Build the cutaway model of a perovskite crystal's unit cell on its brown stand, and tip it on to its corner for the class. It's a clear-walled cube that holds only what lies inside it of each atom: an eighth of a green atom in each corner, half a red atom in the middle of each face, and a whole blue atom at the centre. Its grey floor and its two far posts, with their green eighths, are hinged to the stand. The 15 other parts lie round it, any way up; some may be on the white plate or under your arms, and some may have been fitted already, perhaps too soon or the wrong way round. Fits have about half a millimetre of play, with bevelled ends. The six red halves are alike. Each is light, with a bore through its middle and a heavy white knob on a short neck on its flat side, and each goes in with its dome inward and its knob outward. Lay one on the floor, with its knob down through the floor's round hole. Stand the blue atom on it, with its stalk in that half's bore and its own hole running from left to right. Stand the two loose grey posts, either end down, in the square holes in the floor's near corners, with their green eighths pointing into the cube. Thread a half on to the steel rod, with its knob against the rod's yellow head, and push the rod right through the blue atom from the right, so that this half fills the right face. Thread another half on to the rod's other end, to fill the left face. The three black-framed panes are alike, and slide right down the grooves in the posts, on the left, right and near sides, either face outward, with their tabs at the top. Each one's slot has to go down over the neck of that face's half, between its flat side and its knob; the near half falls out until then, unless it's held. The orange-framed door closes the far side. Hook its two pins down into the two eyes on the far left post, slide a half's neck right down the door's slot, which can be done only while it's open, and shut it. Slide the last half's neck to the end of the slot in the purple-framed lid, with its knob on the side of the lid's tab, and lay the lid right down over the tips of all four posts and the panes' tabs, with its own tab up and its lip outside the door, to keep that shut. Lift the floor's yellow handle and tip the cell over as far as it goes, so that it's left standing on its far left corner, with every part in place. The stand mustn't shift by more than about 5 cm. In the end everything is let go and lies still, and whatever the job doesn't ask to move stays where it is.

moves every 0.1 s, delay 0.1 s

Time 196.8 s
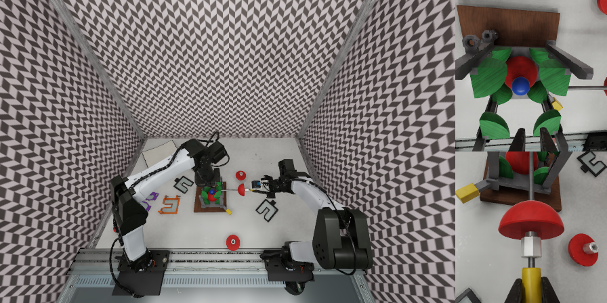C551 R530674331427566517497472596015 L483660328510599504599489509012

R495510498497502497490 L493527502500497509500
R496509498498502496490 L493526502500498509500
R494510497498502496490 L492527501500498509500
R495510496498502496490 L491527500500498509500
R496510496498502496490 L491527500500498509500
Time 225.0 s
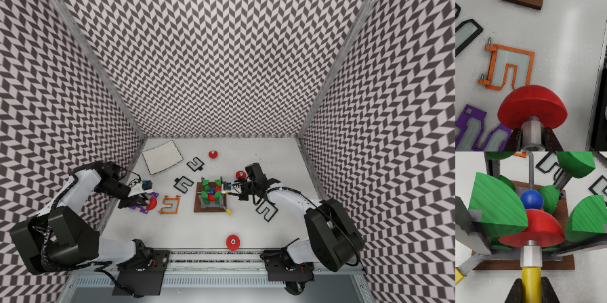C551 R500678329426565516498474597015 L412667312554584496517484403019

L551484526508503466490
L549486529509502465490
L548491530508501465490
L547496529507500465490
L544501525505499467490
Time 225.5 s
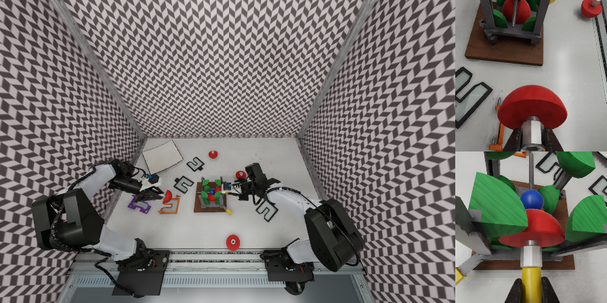C551 R500678329426565516498474597015 L428669321578562495505485401019

L540504523504498469490
L535506521503497472490
L531507519503496474490
L523499515503496480490
L519499512502495482490
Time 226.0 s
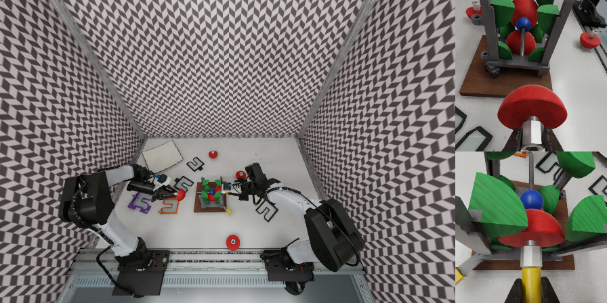C551 R500678329426565516498474597015 L438677325590542493500483401019

L517499510501495483490
L517502507499496484490
L514499506499497486490
L515492507500496489490
L516487507501496491490
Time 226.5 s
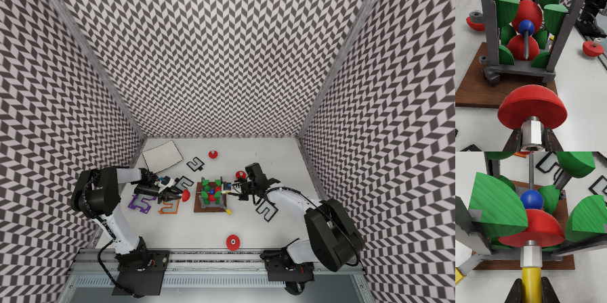C551 R500678329426565516498474597015 L442682326594532494499483401019

L517486507500496492490
L514484507500496492490
L512482508501496492490
L512481508501496492490
L513481507501496492490
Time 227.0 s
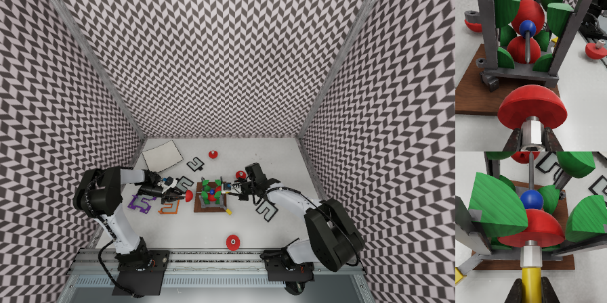C551 R500678329426565516498474597015 L446684326595532494500482402019

L512481506501497492490
L511481506501497492490
L509481507501497492490
L508481506501497492490
L507480505501497492490
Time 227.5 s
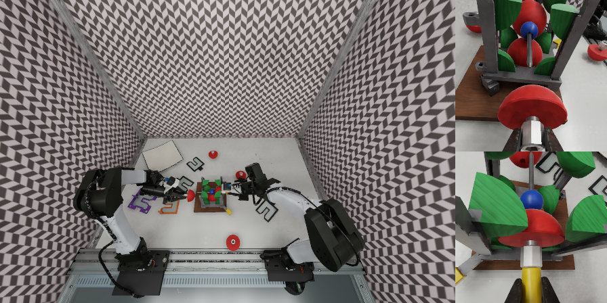C551 R500678329426565516498474597015 L447684326595532494500482402019

L507480504501497492490
L507480504501497492490
L506480504501497492490
L505482504501498493490
L504487503500498494490
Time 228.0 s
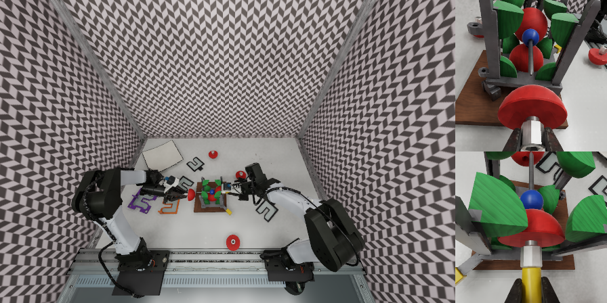C551 R500678329426565516498474597015 L448681327595530496501483401019

L503491502499499496490
L502494501
L500497501
hold
hold
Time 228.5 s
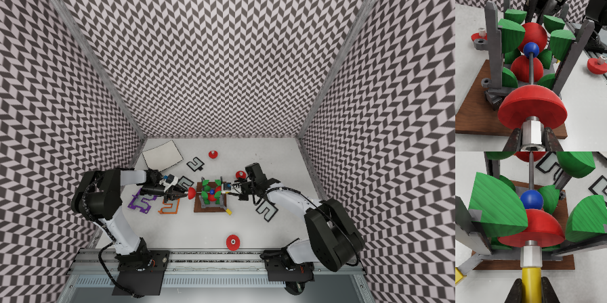C551 R500678329426565516498474597015 L449679327597525497502482402019

hold
hold
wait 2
L500500500501499500490
L501499499
hold
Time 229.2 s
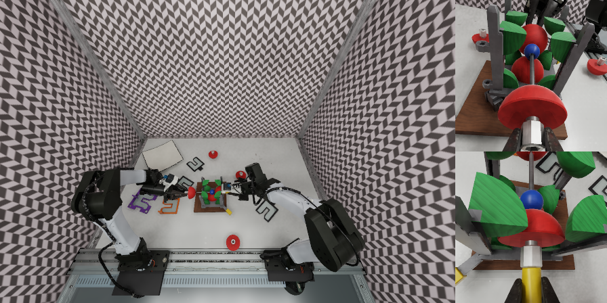C551 R500678329426565516498474597015 L449678328597525497502483402019

hold
L501502498
L501503498
L501502499
hold
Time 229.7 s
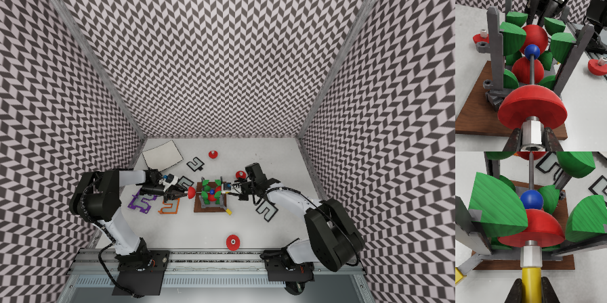C551 R500678329426565516498474597015 L449678327597525498503483402019

hold
hold
hold
L501499499
L502499499
L503499500
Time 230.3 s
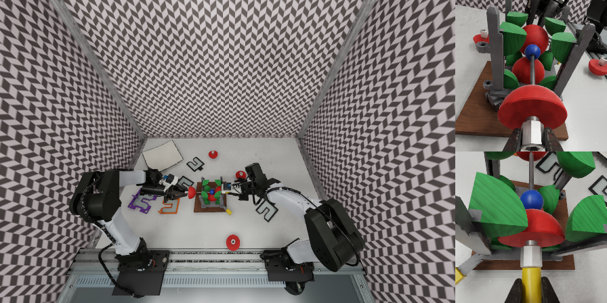C551 R500678329426565516498474597015 L450678327597525498503483401019

L504500500
L504500501
L504500501
L503500502
L502500502
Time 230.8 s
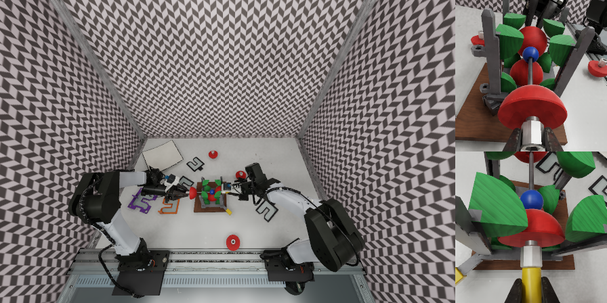C551 R500678329426565516498474597015 L451678327597525498502483401019

hold
hold
hold
hold
hold
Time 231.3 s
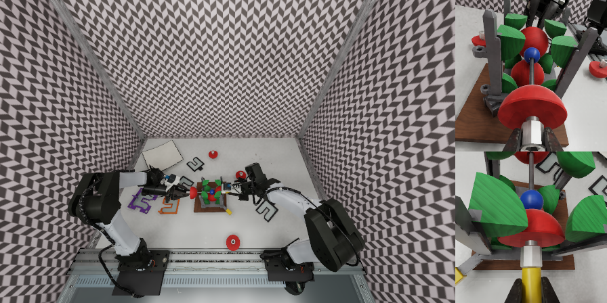C551 R500678329426565516498474597015 L452678327597525498503483401019

L505500500
L510500500
L514500500
L516500501
L517500502
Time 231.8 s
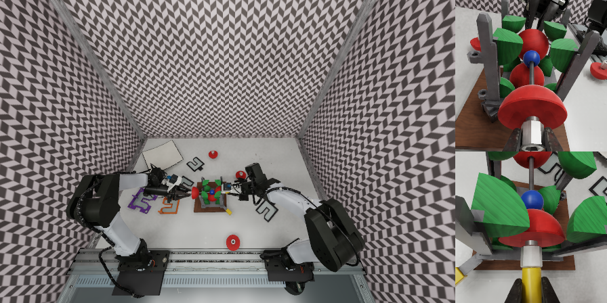C551 R500677329426565516497474596015 L455678327597525498502484401019

L517500503
L517500503
L517500503
L512500503
R501500502 L511500503
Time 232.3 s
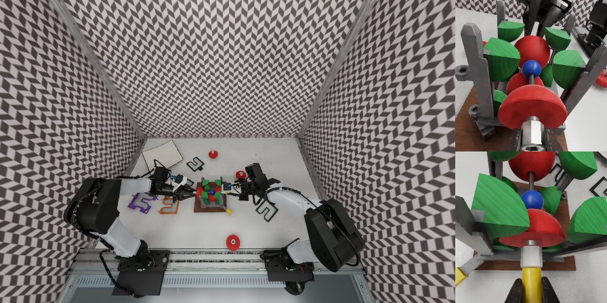C551 R500677328426565515497474597015 L461678327597525498503483401019

R501500502 L510500503500500500490
L511500503
L511500503
L511500502
L511499502
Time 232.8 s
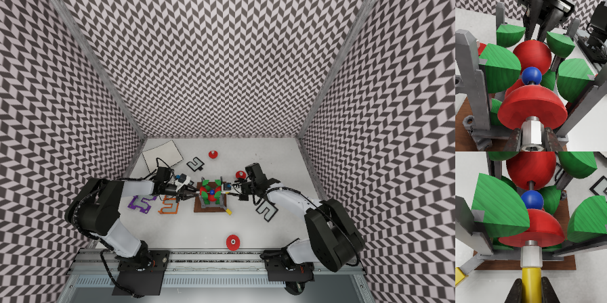C551 R500677329426565516498474597015 L464678327597524498503481402019

L510499502
L507499502
L505500502
L503500502
L502500502
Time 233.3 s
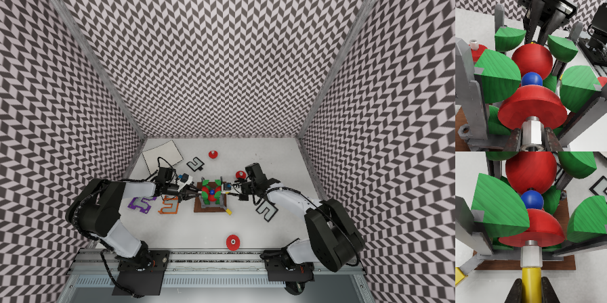C551 R500677329426565516498474597015 L466678327597524498503480402019

L502500502
L502500502
L502500502
L502500502
hold
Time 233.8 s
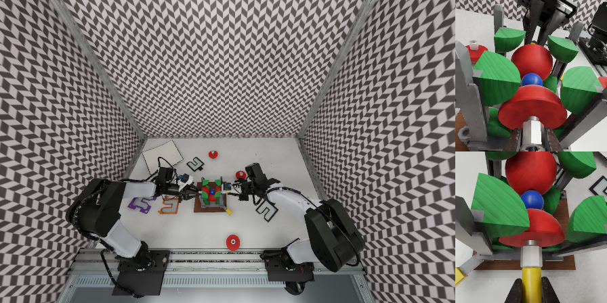C551 R500677329426565516498474597015 L467678327597524498503482402019

hold
hold
hold
hold
L499500501500500500514
L499500501500500500513
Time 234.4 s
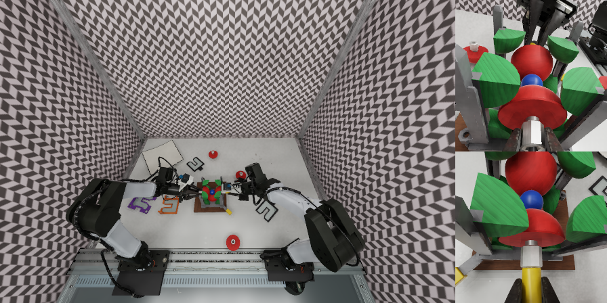C551 R500677329426565516498474597015 L467678328597524498503482402021

L499500501500500500510
hold
hold
hold
hold
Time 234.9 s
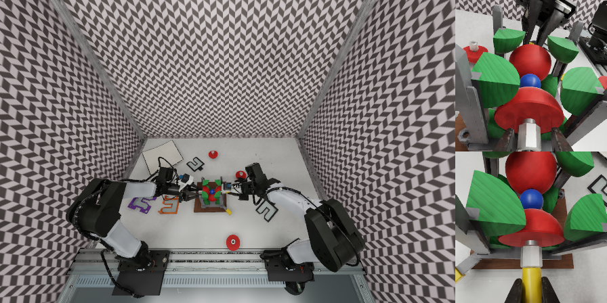C551 R500678329426565517498473596015 L467678327597525498502482402031

hold
hold
hold
hold
hold
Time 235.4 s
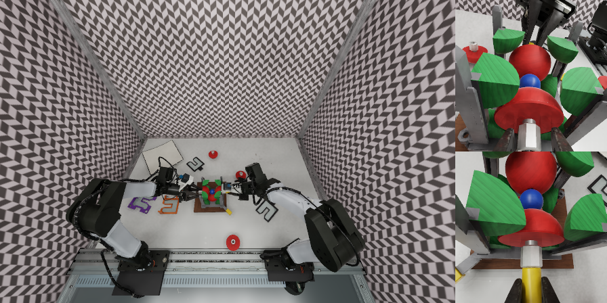C551 R500678329426565517498473596015 L467677328597525498502483402031

hold
R499500499499499500514
R499500499499499500513
R499500499499499500511
hold
hold
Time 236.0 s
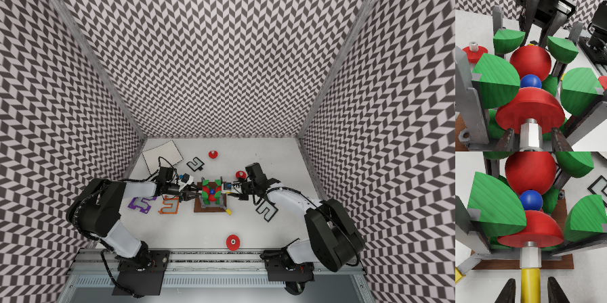C551 R500677329426565516498474596027 L467677328597525498502483402031

hold
R500502498
R501503498
R501503498
R500502499
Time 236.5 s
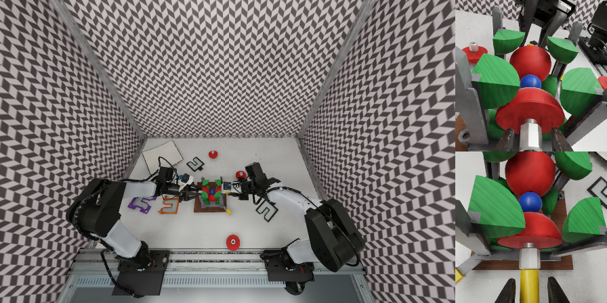C551 R500677329426565516498474596027 L467677328597524498502483402031

hold
hold
R505496499500500500517 L492499501
R511491498500500500517 L484497501
R516486497500500500509 L478496501499499500500
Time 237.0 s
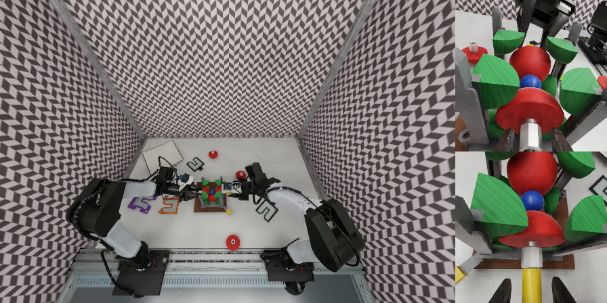C551 R501678329426566515498475597043 L466676329597524498502484401031

R517481496 L476497497
R517477494 L478499492497501501500
R516477493 L478499490496502500500
R519483492497502500500 L486501489495502500500
R520488492493506499500 L493503487495502500500
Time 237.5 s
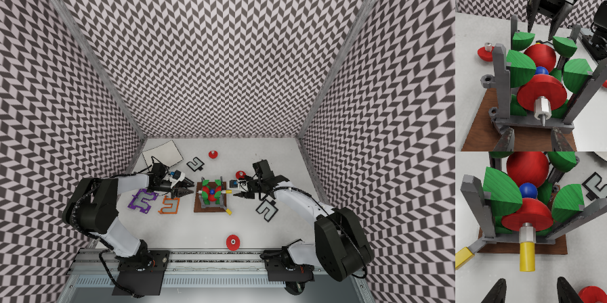C551 R507672329427566516499475597044 L457674331597525501504486401031

R524492493487511498500 L499503487495502500500
R526493494483516498500 L500503490496501500500
R526494495481519498500 L500503493496501499500
R525496495480521497500 L500503494496501499500
R524498496479522496500 L500503495497500500500
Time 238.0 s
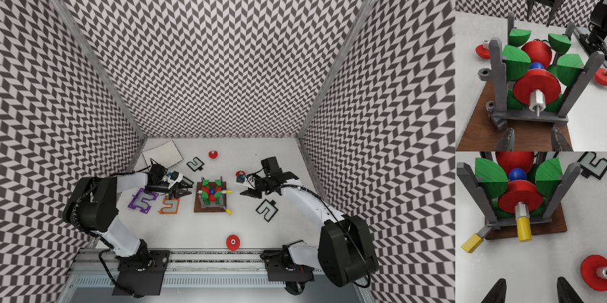C551 R517669329431570517516492598044 L456674329597525499503485401031

R524500498479523496500 L500502497
R524501499480524495500 L500501498
R523504498480524495500 L500501498
R522505498480524495500
R522506499480523495500
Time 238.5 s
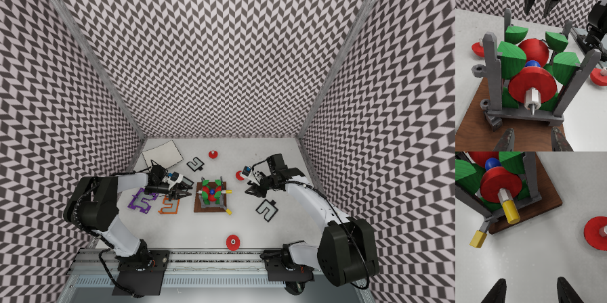C551 R523668329437575518538510592044 L456675328597525499503483402031

R522507500480524494500
R522508500480524494500
R522508498481524494500
R522507498481524494500
R522507498481524494500
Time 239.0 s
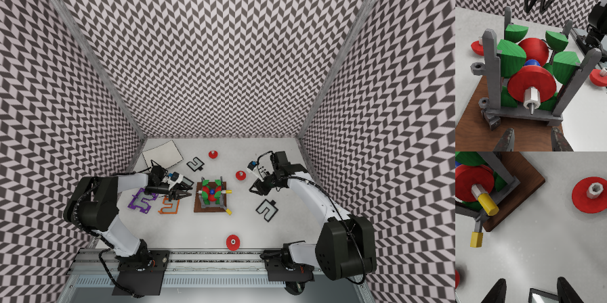C551 R530668331444581517561526575044 L456675328597525499503481402031

R521507498481524494500
R522507497481524493500
R522507496482524493500
R522506496482525493500
R523507496482525493500
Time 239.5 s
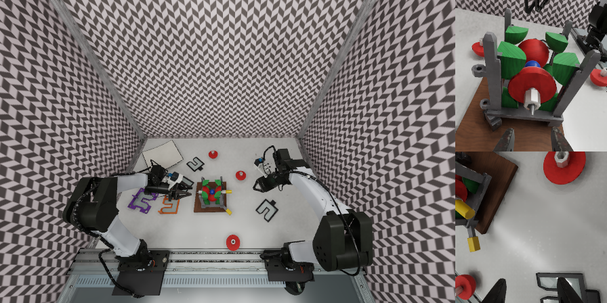C551 R536669332453587514581536547044 L456675328597525499503482402031

R523506495482525493500
R523506495483525493500
R522506493483525492500
R522506493483525492500
R523506493483525492500
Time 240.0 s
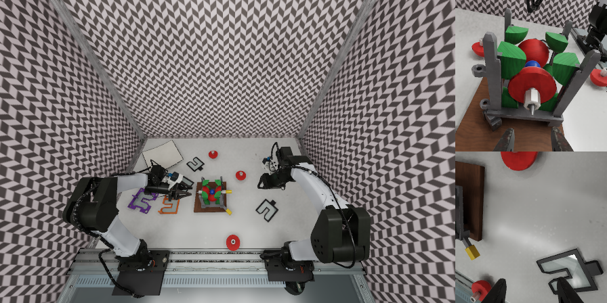C551 R543670332462592509592537515044 L456675328597525499503482402031

R524506493484525492500
R524507492484525491500
R523507491484525491500
R523507491484525491500
R524507490484525491500
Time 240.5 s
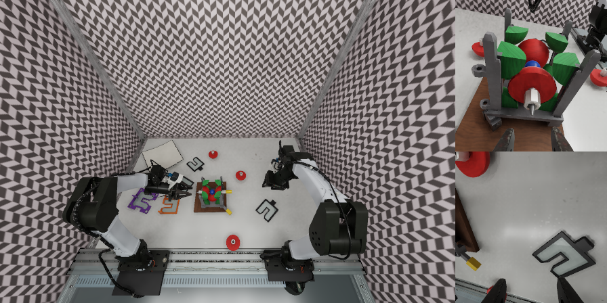C551 R549671332470595504594531483044 L456675328597525499503482402031

R524508490485525491500
R524510490485525491500
R523512490485524490500
R523514491486524490500
R522518491487523490500
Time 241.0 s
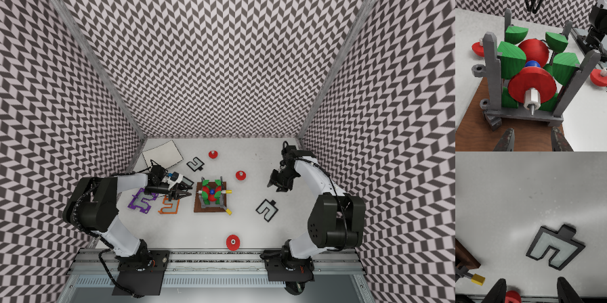C551 R555674332476597498587521456044 L456675328597525499503482402031

R522521491487522491500
R517518491490517492500
R514519488490513493500
R511519486491509494500
R510520485491508494500
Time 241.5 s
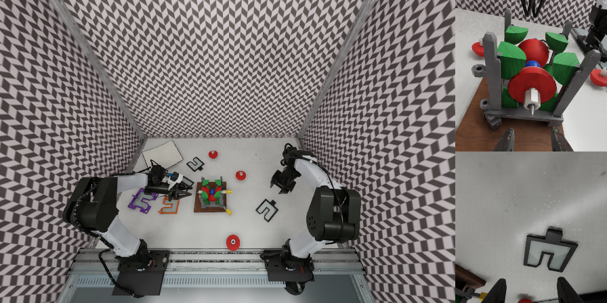C551 R560679332480598494576511436044 L456675328597525499503482402031

R510520485491507495500
R509517485492506495500
R509516486492505495500
R509516486492505495500
R508516485492505495500
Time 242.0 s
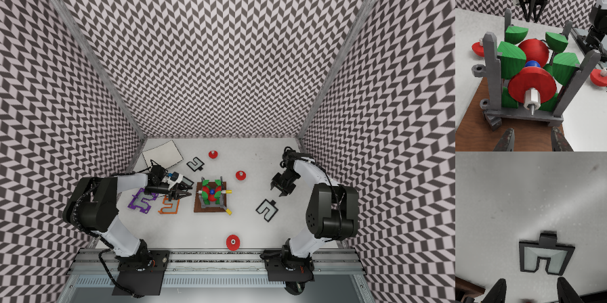C551 R561683330481598490572507431044 L456675328597525499503482402031

R508514485493504495500
R507511486493503495500
R507508488494502496500
R507508488494501496500
R507507488495501496500
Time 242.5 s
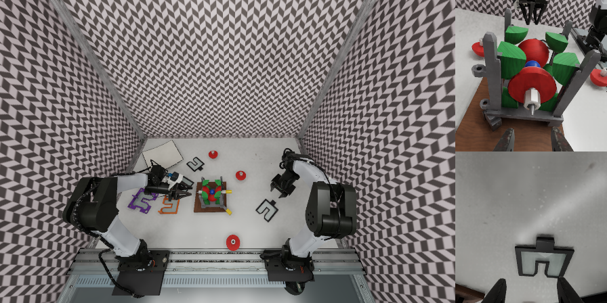C551 R561685330481598489571505429044 L456675328597525499503482402031

R506506488495501496500
R505506489495501497500
R504503492497501498500
R502502494
R501501496
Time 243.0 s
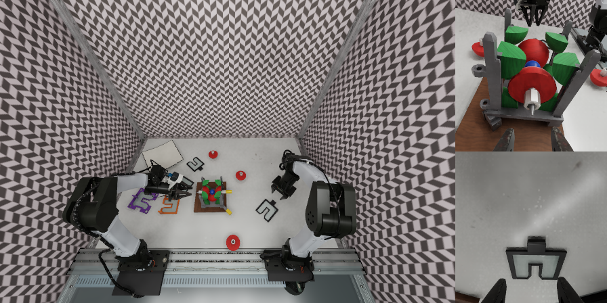C551 R563687327484598486570501429044 L456675328597525499503482402031

R500499498
hold
hold
hold
hold
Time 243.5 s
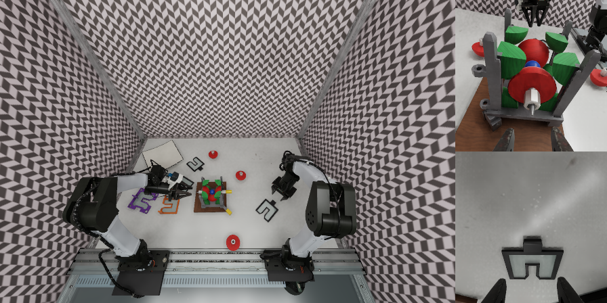C551 R563687327485598485570500428044 L456675328597525499503482402031

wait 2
R500504503
R500509504501499501500
R500514504500499501500
R500518504499499502500
R500520504
R500519505
R499517504
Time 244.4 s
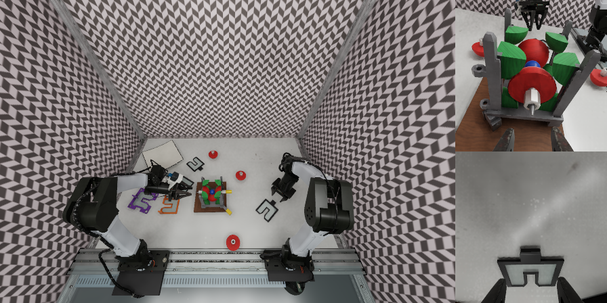C551 R564691326484597482569498428044 L456675328597525499503482402031

R497515503
R496514503
R495514502
R495514502
R495514501501499501500
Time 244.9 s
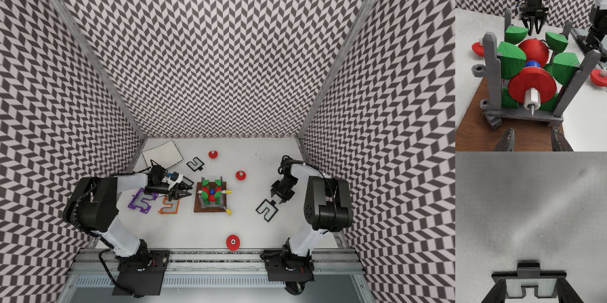C551 R564696326484597482569498428044 L456675328597525499503482402031

R495511502
R494510501500498501500
R493509499
R493509498
R494507499
